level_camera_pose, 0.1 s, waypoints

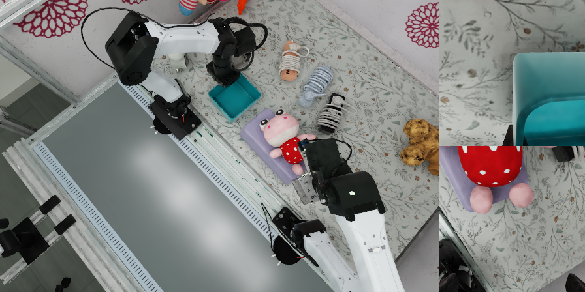R 274 671 81, 28 93 22, 86 -35 38, 91. L 16 798 436, 5 100 -4, 65 -6 -76, 3. Camera 863, 0 97 25, 100 0 0
R569668270528593522586465538091 L504700359505600496565494424003

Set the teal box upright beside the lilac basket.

R569668270528593522585465539092 L503703358502600495565495424000
